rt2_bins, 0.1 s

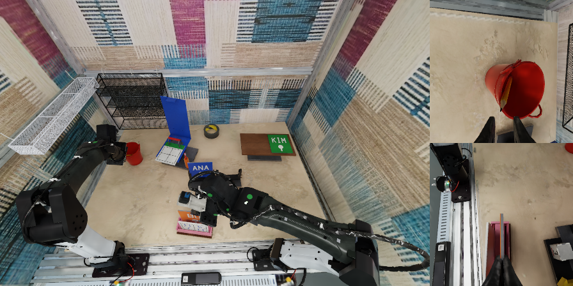R 130 14 179, 8 70 -71, 99 -13 -2, 4. L 425 380 140, 51 21 -83, 86 -8 51, 22. Camera -66 -59 784, 65 -1 -76, -3 -100 -1

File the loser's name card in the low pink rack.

0 128 128 128 127 128 127 255 128 128 128 128 128 128 198
